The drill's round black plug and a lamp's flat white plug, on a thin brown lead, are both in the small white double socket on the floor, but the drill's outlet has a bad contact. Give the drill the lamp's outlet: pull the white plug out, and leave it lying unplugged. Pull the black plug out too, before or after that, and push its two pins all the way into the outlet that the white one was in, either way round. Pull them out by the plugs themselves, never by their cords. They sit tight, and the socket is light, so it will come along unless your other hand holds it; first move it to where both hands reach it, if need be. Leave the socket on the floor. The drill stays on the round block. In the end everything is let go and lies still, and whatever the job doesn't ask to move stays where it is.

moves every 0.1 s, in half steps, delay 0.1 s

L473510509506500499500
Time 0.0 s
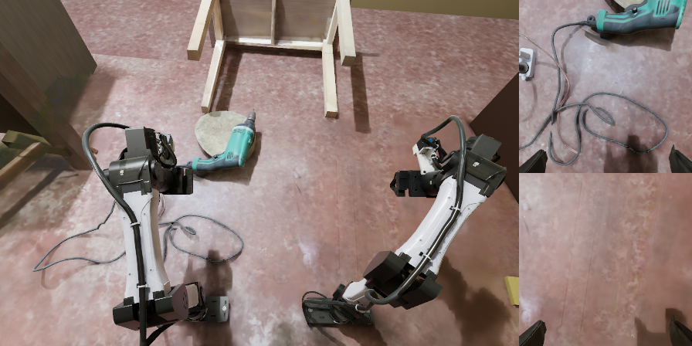C557 R602661343500588547600499501092 L440660343499588547600501500092

L446522518511502499500
L430528522517504498500
L457514513515510499500
L461510511517514498494
L453508517521514498494
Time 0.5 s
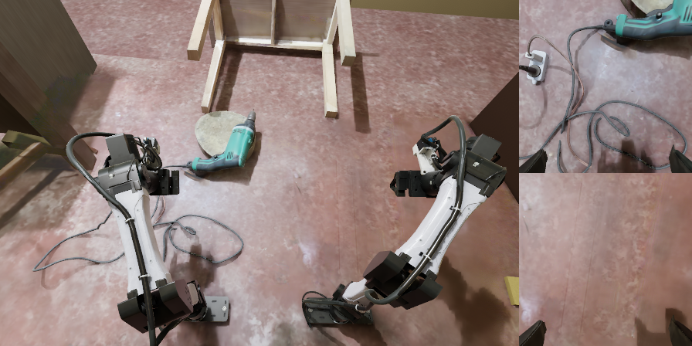C557 R602661343500588547600499501092 L429666347497586551600501504091

L439516522522512500500
L463512516517514498500
L463514519516514496500
L452518525519514497500
L436528528521512496500
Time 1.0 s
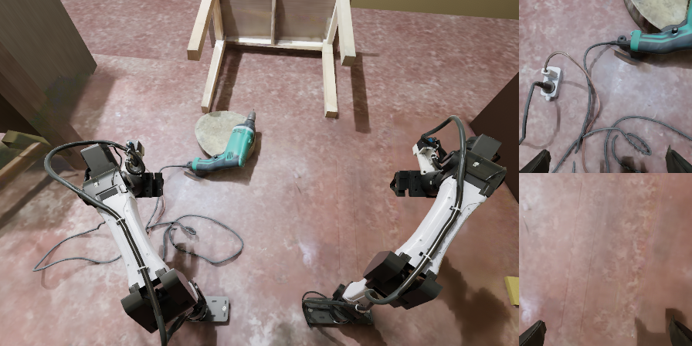C557 R602661343500588547600499501092 L414670351497579562600502502087

L459522521515512495500
L460520523516514496494
L451516527521514498494
L436524528522512495500
L458522519515512495500
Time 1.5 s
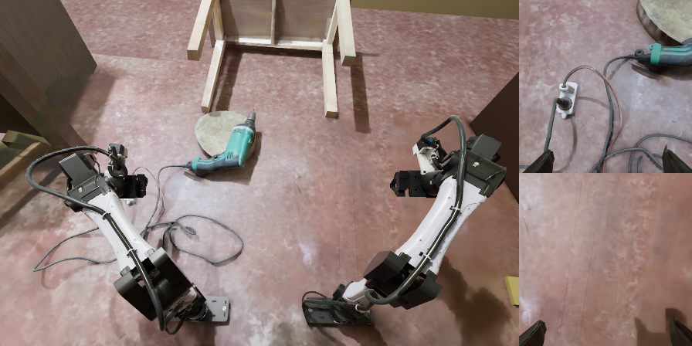C557 R602661343500588547600499501092 L402675355499573569600501500081

L461520520518512495500
L452516525521512498500
L436526524523510497500
L457526517515510495500
L461524515518510495493
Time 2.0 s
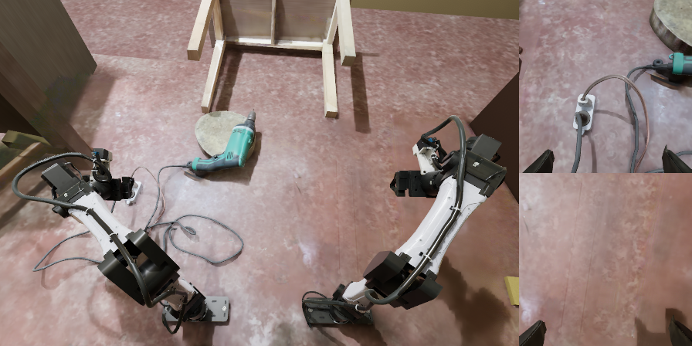C557 R602661343500588547600499501092 L388683359502566575600500498081

L451522518523512497493
L437532517525512496500
L458530510519510493500
L460524514521512494500
L455518516526512498500
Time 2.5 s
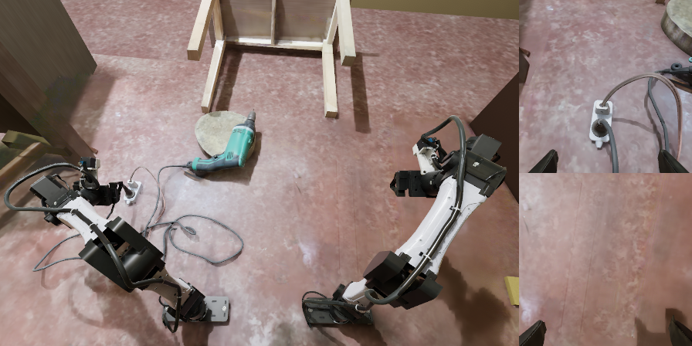C557 R602661343500588547600499501092 L377690362504557582600499495075

L440532515528512497500
L456520511521510496500
L463522512521510498493
L460520518526510502493
L458534515527510500500
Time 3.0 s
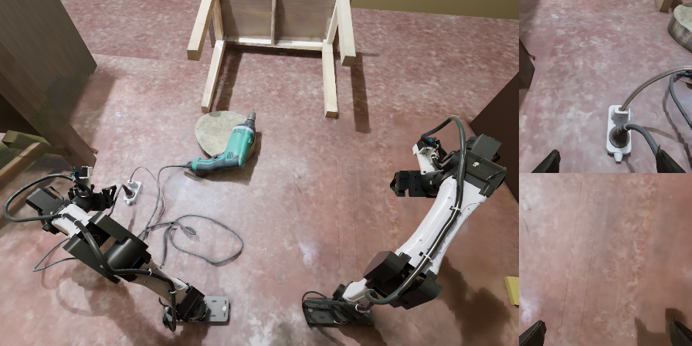C557 R602661343500588547600499501092 L367699364507549587600499493070

L475558508521508494500
L490566507519506493500
L506572504515506490500
L509554500511504486500
L514548497506504486500
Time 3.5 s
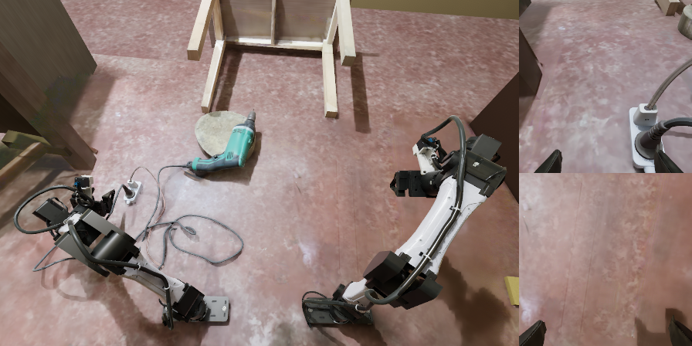C557 R602661343500588547600499501092 L362712366508538592599504490069

L515536499506502490500
L517538498504502491500
L520540499502504490500
L518536500502504490500
L514528502503504492500
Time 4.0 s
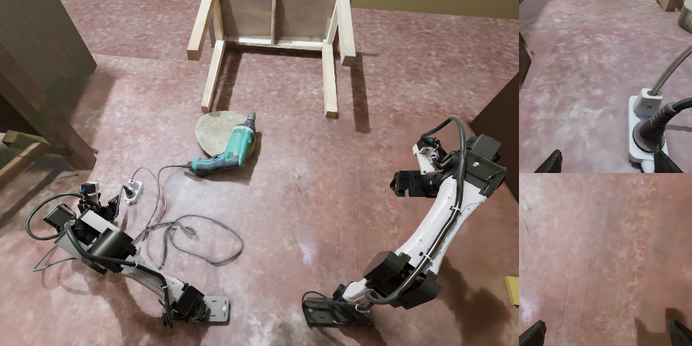C557 R602661343500588547600499501092 L363720366508536593600502491069

L514524502504504494500
L514524502504504494500
L516524501503504492500
L516526501501504493500
L514520502501504493500
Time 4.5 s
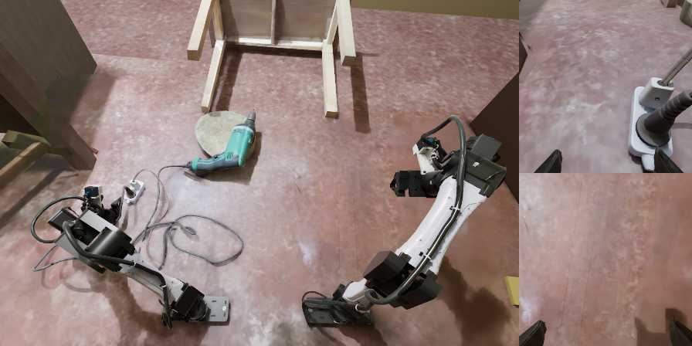C557 R602661343500588547600499501092 L364723366508536593600502491069

L513514503502504495500
L513510503502504495500
L513508503502504495500
L511508503502504495500
L511508503502504495500
L511506503502504495500
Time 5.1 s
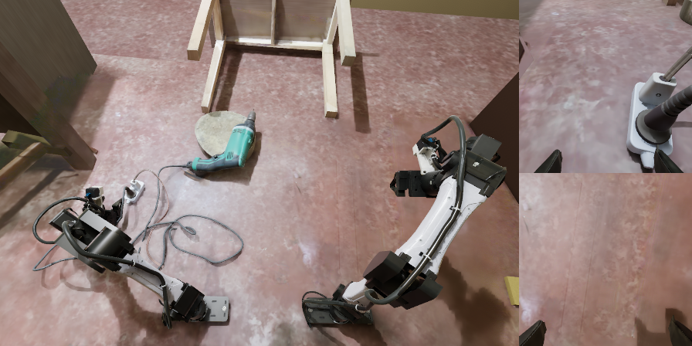C557 R602661343500588547600499501092 L364724366508536593600501491069

L511502503503504496500
L506500504
L504500503
hold
hold
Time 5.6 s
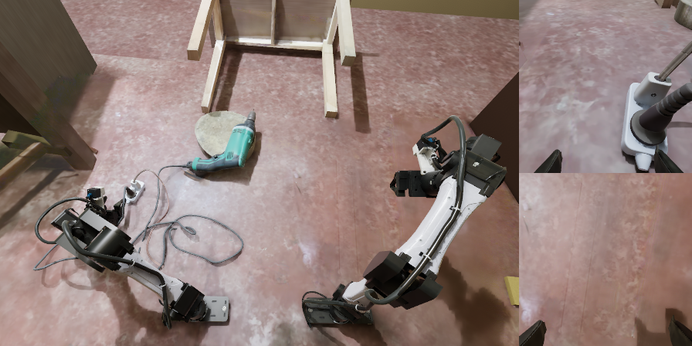C557 R602661343500588547600499501092 L366725366510535593599499489068

hold
hold
L517502507500514500500
L531506513500528500500
L526498516503528505500
L514488520511530517500
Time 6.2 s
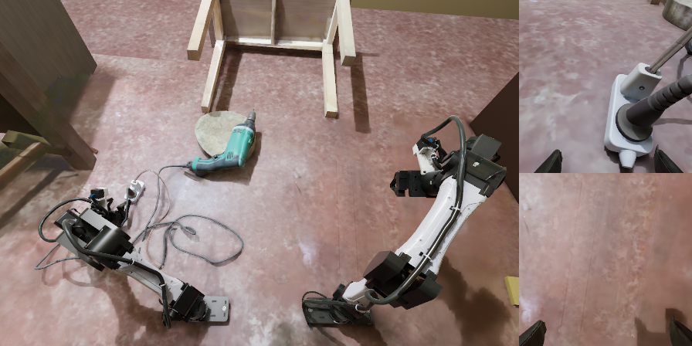C557 R602661343500588547600499501092 L370729366519537591598490483068

L511486517511530517500
L511492517511528517500
L507490514512524519500
L501490515512518519500
L494492514511510517500
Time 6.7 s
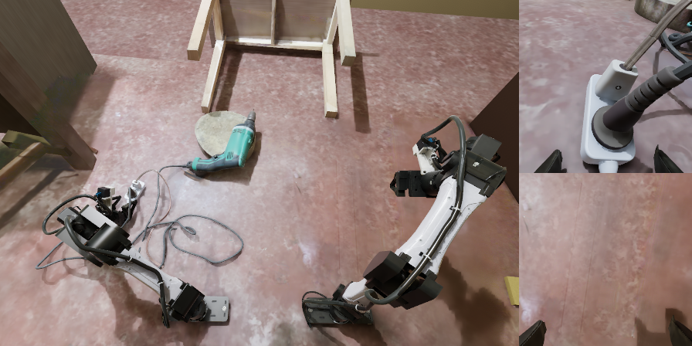C557 R602661343500588547600499501092 L375730368533536587594491468068

L494498514509506513500
L496500513505504511500
L497500511504504507500
L495496507504502507500
L492494506504502507500
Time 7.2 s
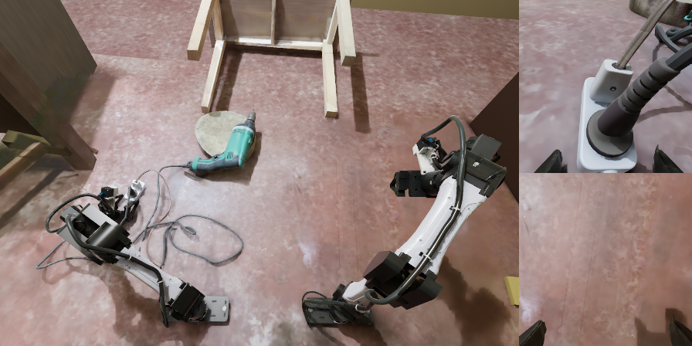C557 R602661343500588547600499501092 L376732369535535587593495465068

L491490505504500507500
L491490505504500507500
L493490504503500505500
L495492503
L495492503
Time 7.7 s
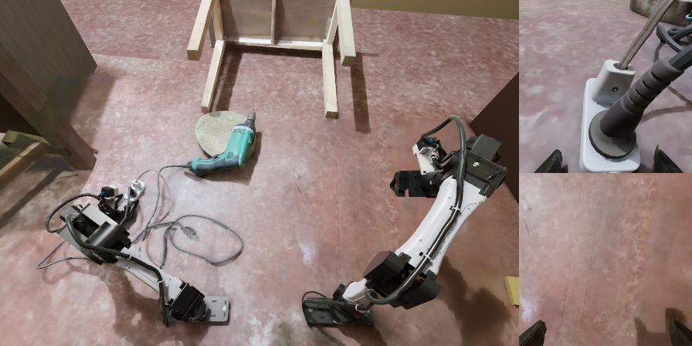C557 R602661343500588547600499501092 L375732370534535587593497464068

L495492503
L495492503
L495492503
L495492503
L495492503
L495492503
L496494502
L498496501
L498496501
L498496501
L498496501
L498496501
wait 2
L502500504506498512494
L504502507510494524494
L519514502508490521491
